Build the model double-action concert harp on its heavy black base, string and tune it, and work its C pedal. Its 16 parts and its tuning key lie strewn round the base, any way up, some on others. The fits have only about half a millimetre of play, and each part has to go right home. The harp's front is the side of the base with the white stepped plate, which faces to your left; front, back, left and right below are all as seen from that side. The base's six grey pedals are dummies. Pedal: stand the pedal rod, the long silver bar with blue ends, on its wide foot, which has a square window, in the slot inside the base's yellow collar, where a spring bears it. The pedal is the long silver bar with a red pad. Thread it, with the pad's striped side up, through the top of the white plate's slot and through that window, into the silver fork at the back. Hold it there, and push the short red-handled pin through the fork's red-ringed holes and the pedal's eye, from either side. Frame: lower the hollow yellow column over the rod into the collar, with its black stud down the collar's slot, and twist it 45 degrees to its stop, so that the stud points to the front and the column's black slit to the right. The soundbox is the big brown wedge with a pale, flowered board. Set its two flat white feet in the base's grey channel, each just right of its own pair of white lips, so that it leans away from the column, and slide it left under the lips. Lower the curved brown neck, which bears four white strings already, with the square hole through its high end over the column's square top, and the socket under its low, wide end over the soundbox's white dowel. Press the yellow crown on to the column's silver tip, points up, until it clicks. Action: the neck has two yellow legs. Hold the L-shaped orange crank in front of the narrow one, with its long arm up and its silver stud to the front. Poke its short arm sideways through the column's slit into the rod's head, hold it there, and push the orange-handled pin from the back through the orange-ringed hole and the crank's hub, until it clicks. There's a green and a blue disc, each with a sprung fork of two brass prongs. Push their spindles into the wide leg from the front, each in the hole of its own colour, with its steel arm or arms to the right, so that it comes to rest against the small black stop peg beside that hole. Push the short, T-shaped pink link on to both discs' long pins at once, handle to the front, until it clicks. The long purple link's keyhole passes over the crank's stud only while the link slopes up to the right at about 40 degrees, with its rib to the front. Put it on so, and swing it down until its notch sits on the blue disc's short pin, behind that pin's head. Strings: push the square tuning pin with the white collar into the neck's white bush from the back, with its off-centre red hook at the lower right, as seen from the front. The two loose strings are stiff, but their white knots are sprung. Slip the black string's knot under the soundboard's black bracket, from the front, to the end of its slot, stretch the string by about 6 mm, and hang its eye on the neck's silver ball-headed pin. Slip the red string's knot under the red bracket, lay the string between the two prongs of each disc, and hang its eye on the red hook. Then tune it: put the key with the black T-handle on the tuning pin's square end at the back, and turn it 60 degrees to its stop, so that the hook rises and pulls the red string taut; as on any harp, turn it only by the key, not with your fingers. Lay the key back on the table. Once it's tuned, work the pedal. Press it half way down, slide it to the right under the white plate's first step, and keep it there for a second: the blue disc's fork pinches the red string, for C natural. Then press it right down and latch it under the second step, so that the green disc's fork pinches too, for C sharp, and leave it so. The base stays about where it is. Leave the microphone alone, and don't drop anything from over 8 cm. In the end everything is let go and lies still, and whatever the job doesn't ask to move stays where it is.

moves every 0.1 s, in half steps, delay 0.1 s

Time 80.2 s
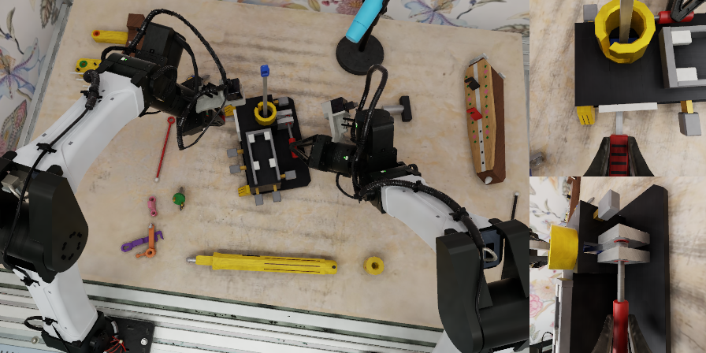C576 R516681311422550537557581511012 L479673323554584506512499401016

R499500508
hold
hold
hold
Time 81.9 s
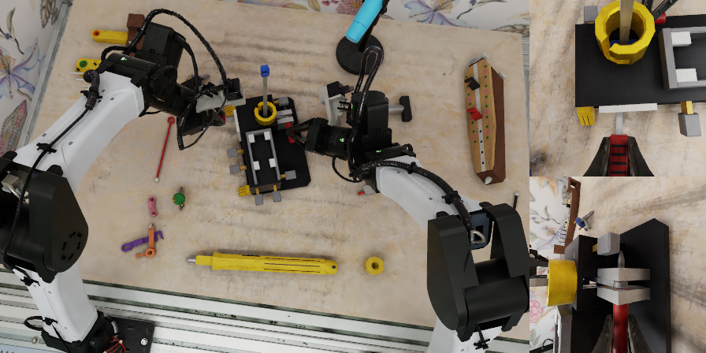C576 R515681320422550536557581510012 L479673323555584506512499401016

R501494510506504499490
R501494510506504499490
R501494510506502499490
R501494510506504499490
R501494510506504499490
R501496510
R501494510
R501494510
R501494508
R501494510
R501494508
R501494508
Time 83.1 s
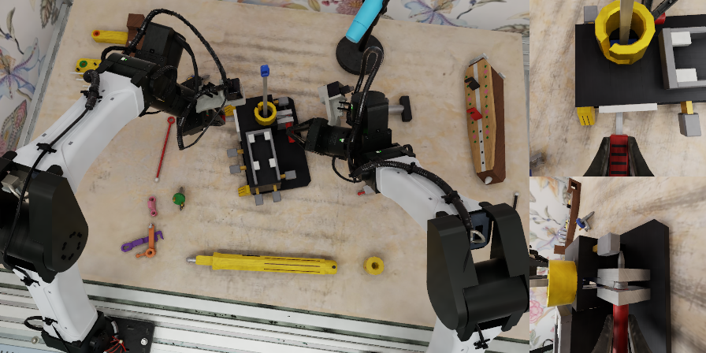C576 R515681320422550537557582510012 L479673323555584506512499401016

R501494508
R501498504502500500490 L496500501
R500500500 L494500499
L490500499
L488498498
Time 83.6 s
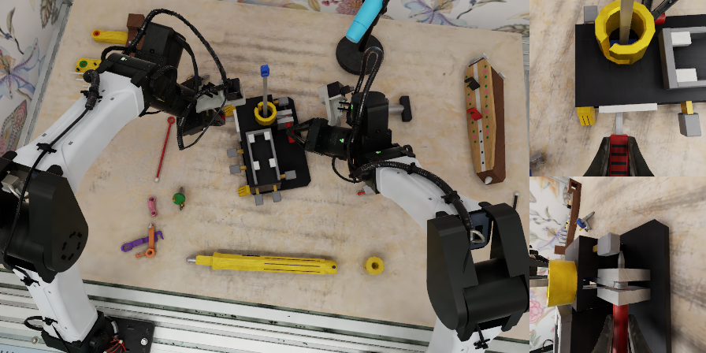C576 R515681320422550537557582510012 L479673323555584506512499401016

L488498498
L488498498
L488498498
L488498498
L488500498
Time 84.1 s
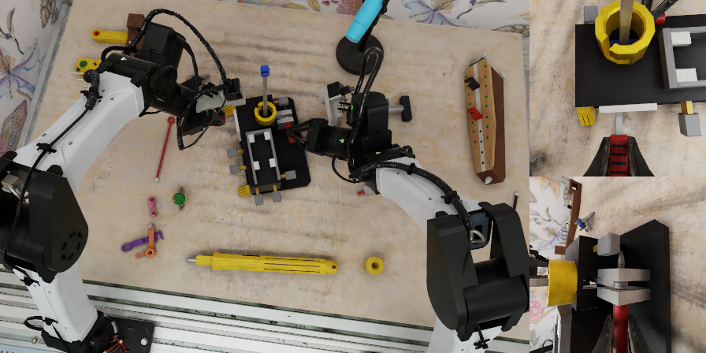C576 R515681320421549537557582511012 L479673323555584506512499401016

L488500498
L490498497
L490498497
L490498497
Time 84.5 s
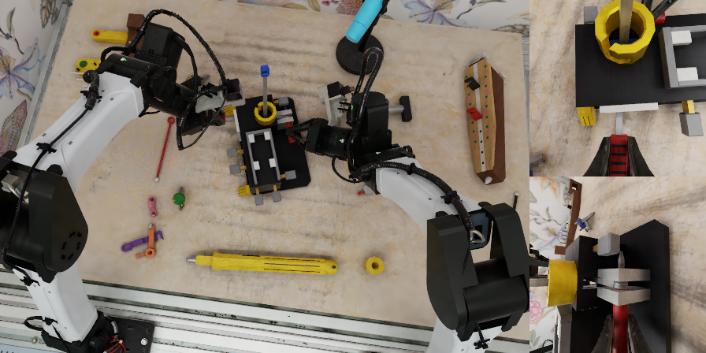C576 R515681320421549537557582511012 L479673324555583506511500401016

L490496499
L490496499
L492496497
L492496497
L492496497
L492496497
L492496497
L492496497
R500498500498500500514 L496498499
R500498500498500500510 L500498502500500500490
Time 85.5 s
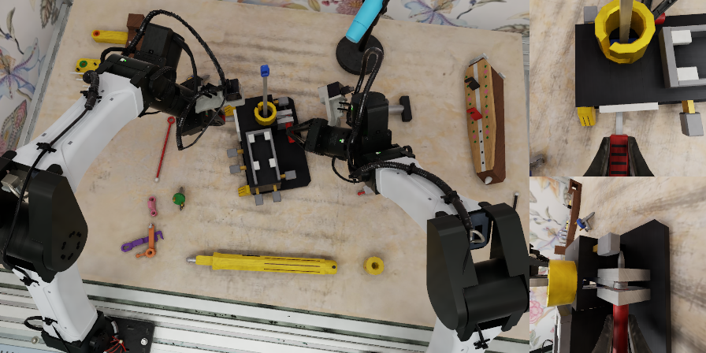C576 R515681320422549537557582511013 L479674323556583506511500401016

R510494497498500500508 L500498502500500500514
R513492480492496503500 L500498502500500500514
R524486469488494504500 L492492501500498500512
R533480461488494504500 L503482504
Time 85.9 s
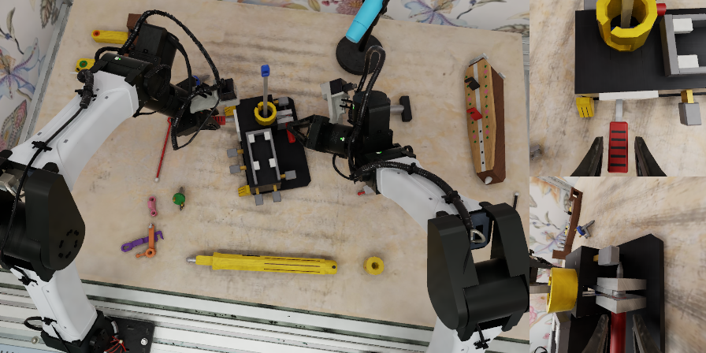C576 R517680322424549542559580513022 L475674323555584505513497401029

R523480459486494504500 L516480502508504497500
R512484456485492506500 L516472502508506497500
R506492453483490506500 L514470502508506497500
R506500451481490507500 L510468503506504497500
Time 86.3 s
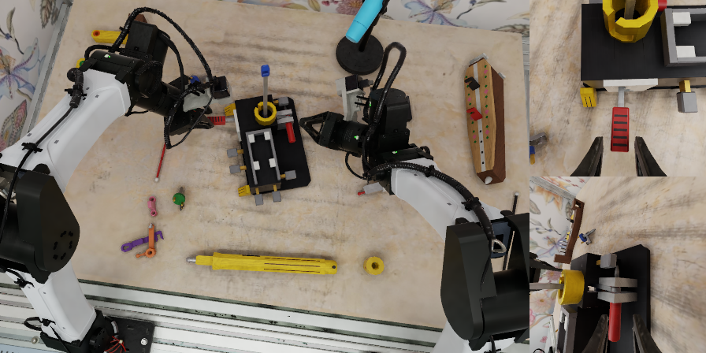C576 R522676323426549545560578514022 L473672323554584505514497401029

R504500451481490507500 L513468506508504497500
R498498456481490509500 L515466508508504497500
R497498460481490509500 L519468508507506495500
R493500461483490508500 L517470508507506495500
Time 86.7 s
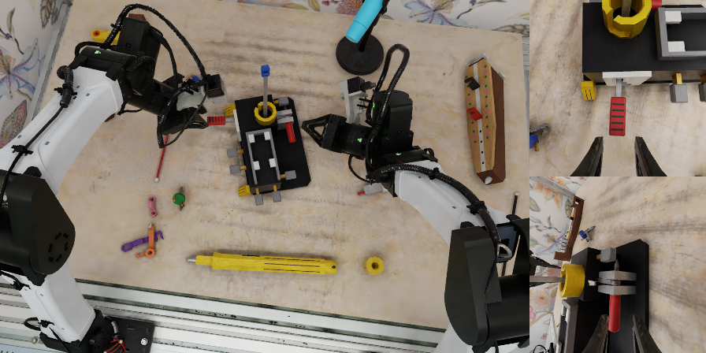C576 R524676321425550544560578514022 L470670322554584504514496401029

R491502461483490508500 L517470508507504495500
R491500463483492508500 L519472506507504495500
R491500463483492508500 L523474507509504495500
R494500467483492506500 L527478508509506495500
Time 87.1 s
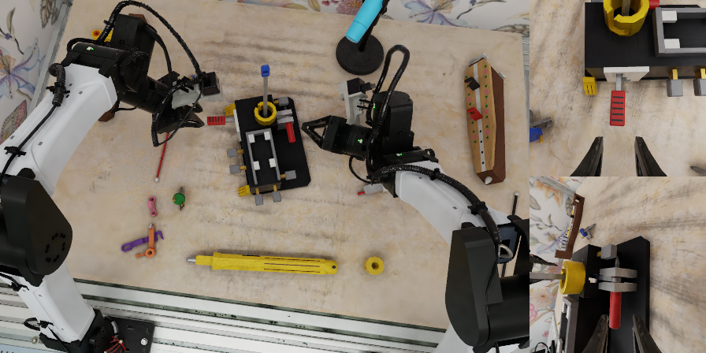C576 R523676320424550543560579514022 L469668322553585504514496401029

R495502476487494506500 L528482510509506495500
R498504484490498503500 L528486510507504495500
R499504492494500503500 L528486512507504495500
L528486512509504495500
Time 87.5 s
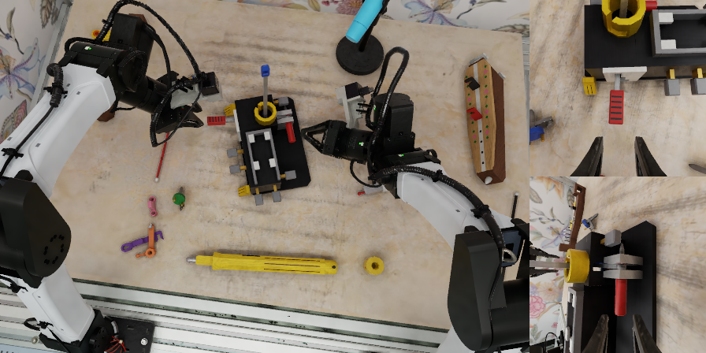C576 R522676316422550538557581512022 L469667322553585504514496401029

L526488511507504495500
L521494507505502495500
L519496504
L516498502
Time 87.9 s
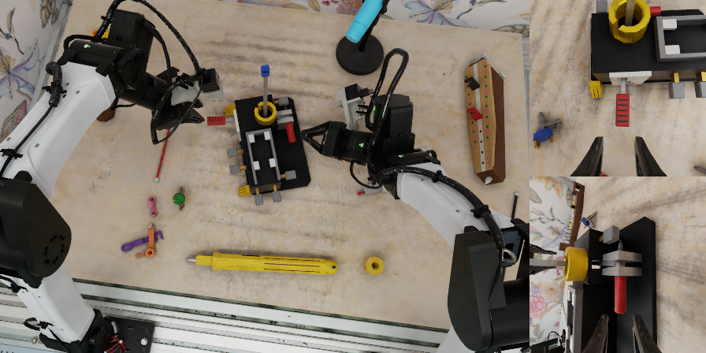C576 R522676316422550537557582510022 L470665323554584507513500401029

L510498499
L504500499
hold
hold
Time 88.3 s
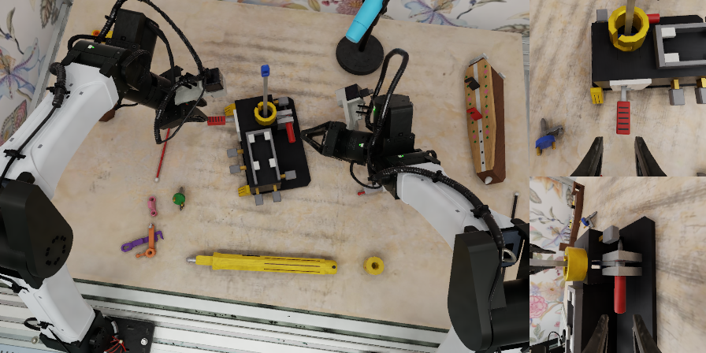C576 R522676316422550537557582510022 L471665324555583507512501401029

R501498504
hold
L515496474500502500500
L530488452502504500500
L541488428
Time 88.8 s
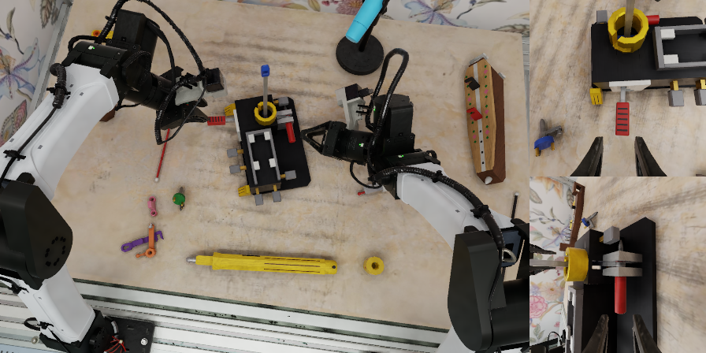C576 R522676316422550537557582510022 L472665322556583507512500401029

L546488421502502498500
L541496426501500496500
L524504454
L520510455500496498524
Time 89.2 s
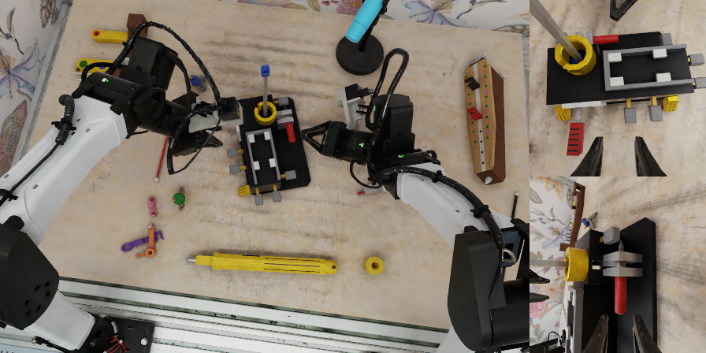C576 R522676316422550537557582510022 L480663308557582505509500400029

L523510448500498498524
L528512426498500498512
L523506445
L521506447504500497500
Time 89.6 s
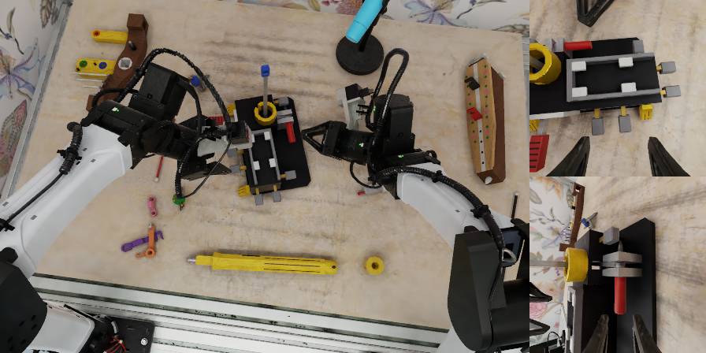C576 R522676316422550538557582510022 L484664298559581503507498400052

L517510445506500497500
L521514427505504495500
L517508447506502497500
L518506453507502495500
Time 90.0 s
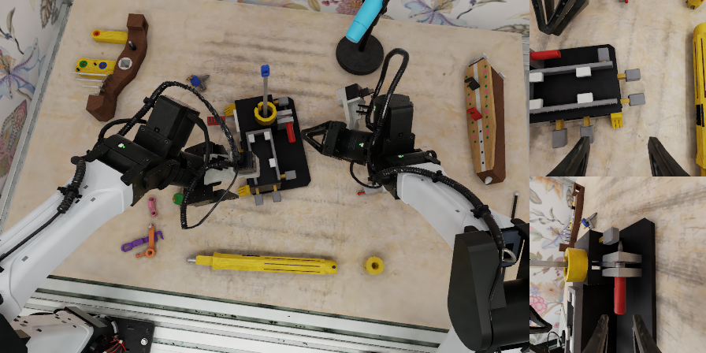C576 R523676316422550538557582510022 L488664286561579501504498400052

L519510449509500493500
L520516437509502493500
L524516434509502491500
L525514442511502489500
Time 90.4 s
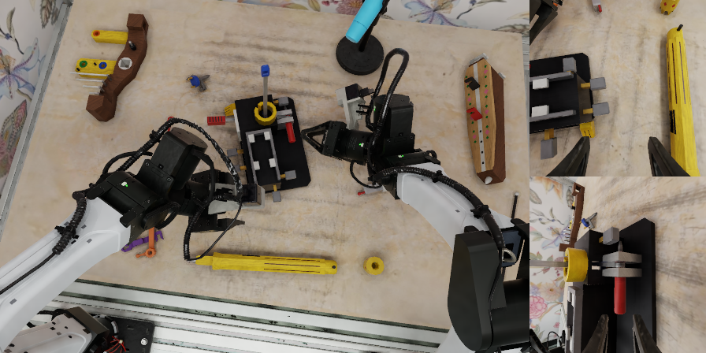C576 R523676316422550538557582510022 L491665274564577500500500400052

L517514463509498493500
L518516465507498493500
L518516465507496491500
L517526457505498493500
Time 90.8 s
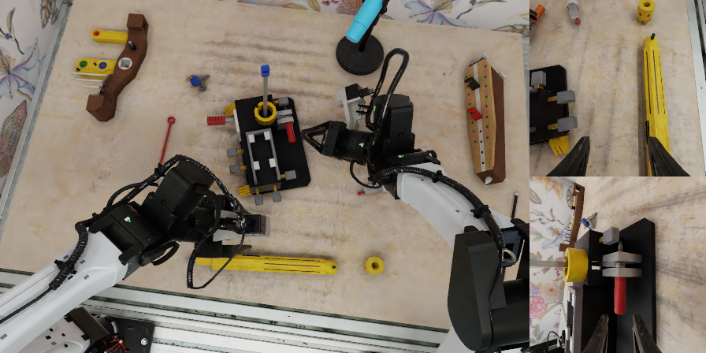C576 R523676316422550538557582510022 L495667264569573499497502400052

L515526460503498494500
L515526474503496496500
L512528482504494497500
L509524491506494499500
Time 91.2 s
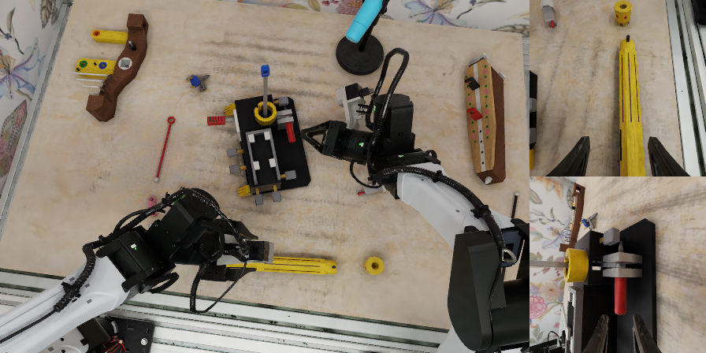C576 R522676316422550538557582510022 L497671254571571495493500400052

L506524497506494499500
L504522501506494501500
L502522502504496503500
L501520504504496503500
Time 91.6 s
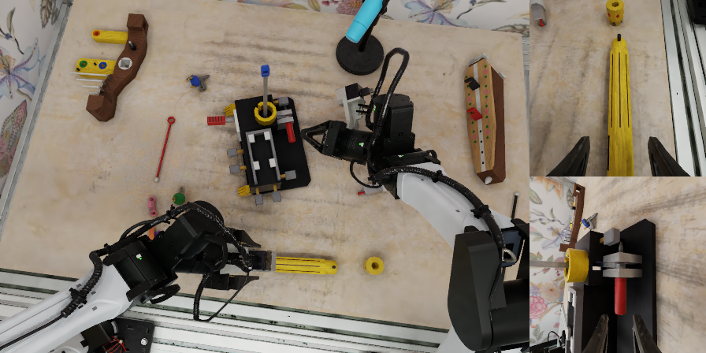C576 R522676316422550538557582510022 L498673251572570494493499400052

L499524504505496505500
L496532503503496506500
L496536501503496508500
L494536503501496508500
